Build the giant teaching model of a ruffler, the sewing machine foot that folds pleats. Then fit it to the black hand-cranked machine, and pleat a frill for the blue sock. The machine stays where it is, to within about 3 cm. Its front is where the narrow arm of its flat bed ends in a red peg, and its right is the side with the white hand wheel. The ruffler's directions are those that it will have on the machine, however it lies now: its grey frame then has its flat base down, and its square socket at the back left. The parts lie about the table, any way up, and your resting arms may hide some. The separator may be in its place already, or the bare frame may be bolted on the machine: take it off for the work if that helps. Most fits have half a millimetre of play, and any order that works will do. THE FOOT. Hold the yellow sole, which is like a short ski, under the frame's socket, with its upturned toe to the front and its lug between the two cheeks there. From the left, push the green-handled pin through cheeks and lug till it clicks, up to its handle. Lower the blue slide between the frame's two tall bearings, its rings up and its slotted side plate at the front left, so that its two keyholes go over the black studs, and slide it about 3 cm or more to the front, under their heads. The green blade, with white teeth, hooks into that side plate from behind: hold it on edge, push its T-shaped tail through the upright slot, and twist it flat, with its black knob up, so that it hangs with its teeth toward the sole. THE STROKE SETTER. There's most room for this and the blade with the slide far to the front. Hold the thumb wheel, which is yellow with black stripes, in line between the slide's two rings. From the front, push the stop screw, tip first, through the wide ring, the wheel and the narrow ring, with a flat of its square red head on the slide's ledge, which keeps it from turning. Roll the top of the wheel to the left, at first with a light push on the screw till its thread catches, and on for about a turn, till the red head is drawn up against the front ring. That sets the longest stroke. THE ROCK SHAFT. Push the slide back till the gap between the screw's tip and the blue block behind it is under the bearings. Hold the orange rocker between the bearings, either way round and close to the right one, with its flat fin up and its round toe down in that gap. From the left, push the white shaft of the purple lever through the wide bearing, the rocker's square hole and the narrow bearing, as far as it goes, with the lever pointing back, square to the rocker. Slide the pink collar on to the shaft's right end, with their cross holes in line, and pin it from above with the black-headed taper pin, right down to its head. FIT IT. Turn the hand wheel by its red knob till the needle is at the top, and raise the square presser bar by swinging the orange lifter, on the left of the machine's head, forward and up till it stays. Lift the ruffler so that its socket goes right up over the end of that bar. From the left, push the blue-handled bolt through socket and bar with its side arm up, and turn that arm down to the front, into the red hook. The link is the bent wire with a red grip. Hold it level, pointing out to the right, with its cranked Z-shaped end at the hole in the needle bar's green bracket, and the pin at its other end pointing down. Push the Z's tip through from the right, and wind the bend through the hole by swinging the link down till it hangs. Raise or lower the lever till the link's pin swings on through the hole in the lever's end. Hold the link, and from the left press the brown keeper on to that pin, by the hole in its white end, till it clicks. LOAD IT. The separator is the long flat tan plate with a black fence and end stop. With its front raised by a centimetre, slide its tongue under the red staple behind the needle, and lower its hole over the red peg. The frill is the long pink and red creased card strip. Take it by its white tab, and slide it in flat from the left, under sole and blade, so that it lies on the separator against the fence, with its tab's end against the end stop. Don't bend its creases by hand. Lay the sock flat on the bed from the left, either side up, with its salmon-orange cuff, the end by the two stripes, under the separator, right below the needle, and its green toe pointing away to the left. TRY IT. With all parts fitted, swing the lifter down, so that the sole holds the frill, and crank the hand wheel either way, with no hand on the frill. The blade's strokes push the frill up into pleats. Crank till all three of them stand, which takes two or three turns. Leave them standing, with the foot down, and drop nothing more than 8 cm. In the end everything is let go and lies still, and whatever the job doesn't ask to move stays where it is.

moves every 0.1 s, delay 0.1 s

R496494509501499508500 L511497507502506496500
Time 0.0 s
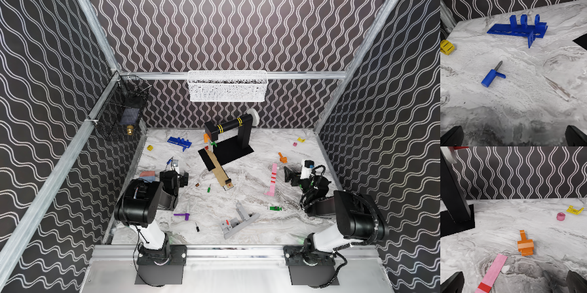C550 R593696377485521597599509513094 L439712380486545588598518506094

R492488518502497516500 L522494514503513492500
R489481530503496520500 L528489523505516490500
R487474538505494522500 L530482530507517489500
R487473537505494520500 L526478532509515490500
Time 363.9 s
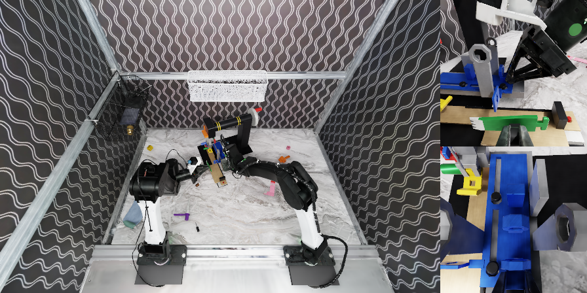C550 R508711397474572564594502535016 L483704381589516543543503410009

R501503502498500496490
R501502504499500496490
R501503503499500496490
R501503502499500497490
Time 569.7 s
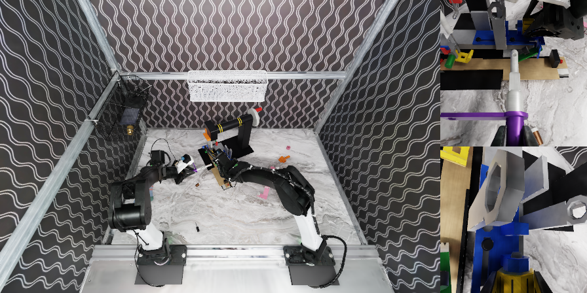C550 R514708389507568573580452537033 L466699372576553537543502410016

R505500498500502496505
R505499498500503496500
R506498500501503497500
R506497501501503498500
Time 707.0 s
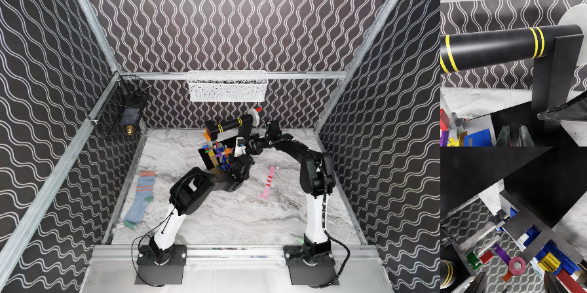C550 R530694408419553526530574440052 L519681401490507599599503510010

R500502500 L493503505
R500502500 L494503504
R500502500 L496503502
R500502500 L498503500
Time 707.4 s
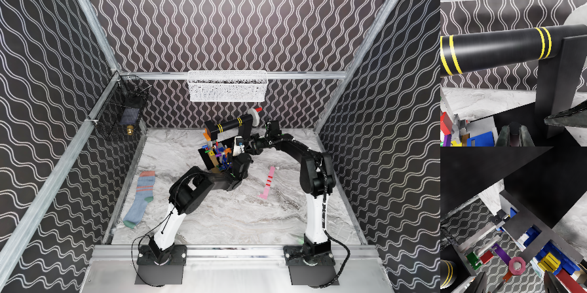C550 R530694408419553526530574440052 L518681403489507599599503511010

R500502501 L500503499
L499503499
R500502500 L499503499
L499502499
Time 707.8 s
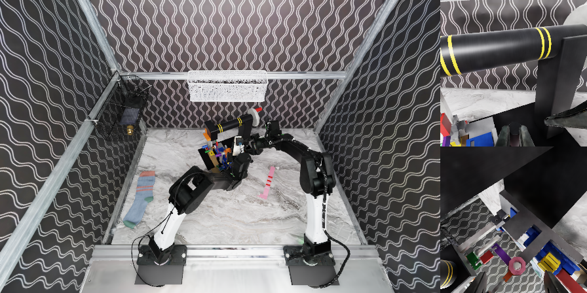C550 R530694408419553526530574440052 L518681403490507599599503510010

L499502499
hold
hold
hold
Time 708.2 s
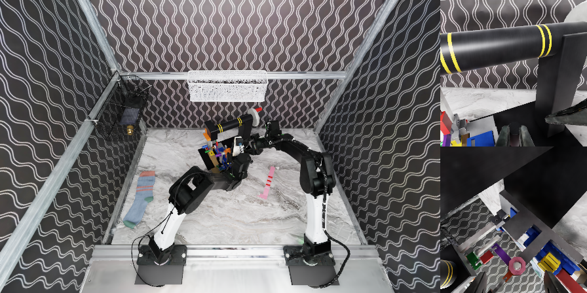C550 R530694408419553526530574440052 L517682403490507599599504510010

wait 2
L499500500
L498500500499501499491
L497502501
L497501501
L498499501
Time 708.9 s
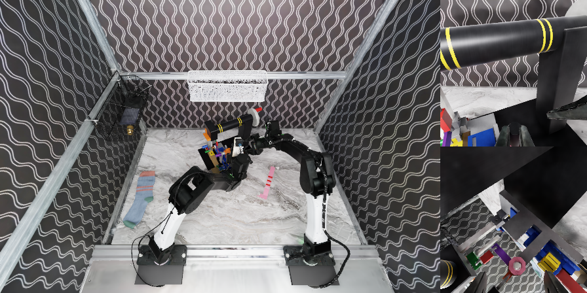C550 R530694408419553526530574440052 L517683403490509599599505509010

L499499501
L499498500
L499498500
L499497501
L500496501501501497491
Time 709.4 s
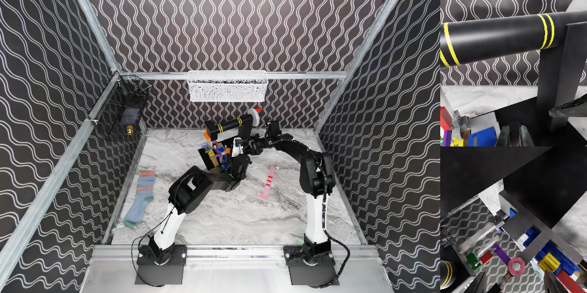C550 R530694408419553526530574440052 L517684403491509599599506509010

L500496501501501497491
L499496501
L499495500
L500495500
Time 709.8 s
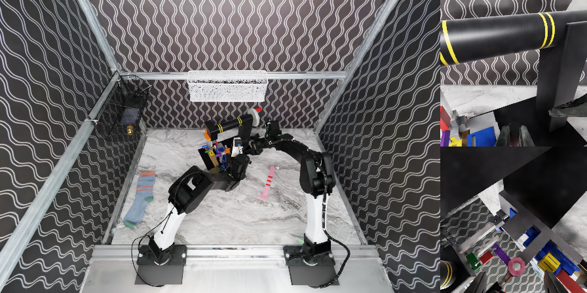C550 R530694408419553526530574440052 L517685403492510599600505508010

L500494500
L500494500
L500494500
L500494500
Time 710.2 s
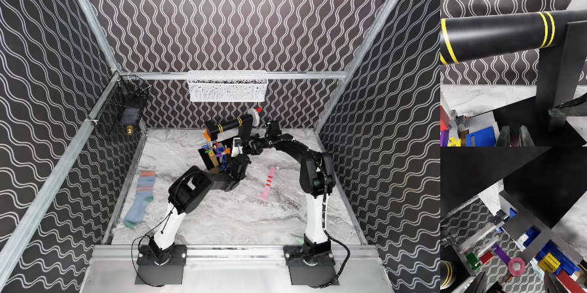C550 R530694408419553526530574440052 L517685403492510599600504507010

L500495500
L500495500
L500496500
L500496500
L500497500
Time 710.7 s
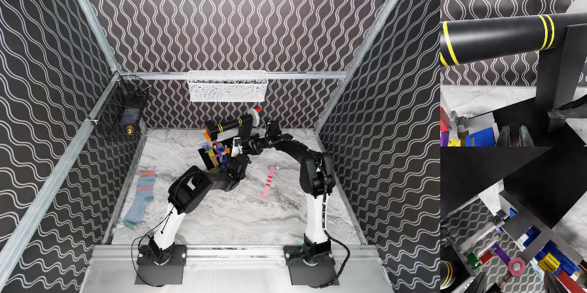C550 R530694409419553526530574440052 L517684403492509599600503508010

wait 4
L500501500
L499503499
L499504500
L499506500
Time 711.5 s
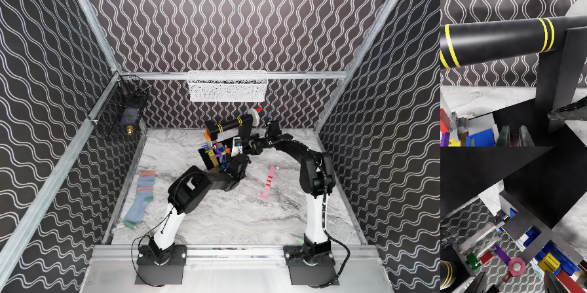C550 R530694409419553526530574440052 L517683403492509599600503508010

L499508499
L499510499
L499512500
L499514500
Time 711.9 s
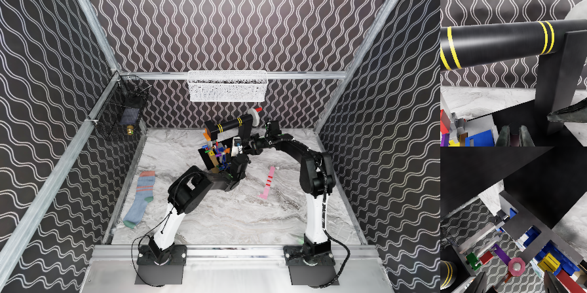C550 R530694409419553526530574440052 L517683403492508599600502508010

L499514500
L499515500
L499516500498500502491
L499516500498500503491
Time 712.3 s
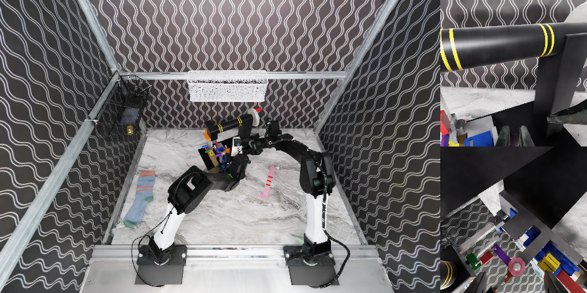C550 R530694409419553526530574440052 L517682403492507599600501508010

L500515500498500503491
L500514500498500502491
L501512500498500502491
L500508500
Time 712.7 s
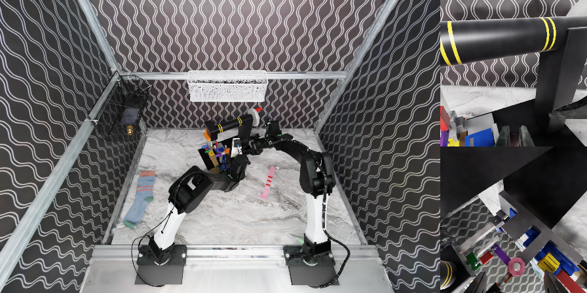C550 R530694409419553526530574440052 L516685403492508599600502508010

L500503500
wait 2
L500503500
L500505500
L500506500
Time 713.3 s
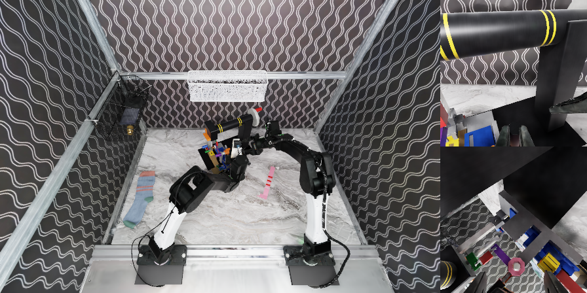C550 R530694409419553526530574440052 L516686403492508599600502507010

L500507500
L500506500
L500505500
L500505500
